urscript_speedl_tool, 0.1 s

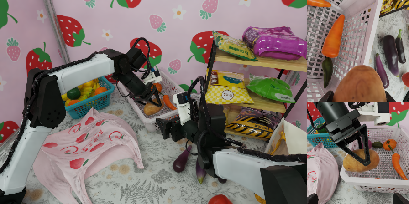R 54 434 458, -55 21 81, 83 5 55, 89. L 2 469 558, 64 76 -10, 58 -56 -60, 56. Camera 615, 0 63 78, 100 0 0

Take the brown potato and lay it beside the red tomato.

speedl(in_tool([0.000, 0.000, 0.000, 0.00, 0.00, 0.00]), a=5) # right
rq_move(3) # right
speedl(in_tool([-0.023, 0.018, 0.009, -0.12, -0.06, -0.09]), a=5) # left
rq_move(133) # left
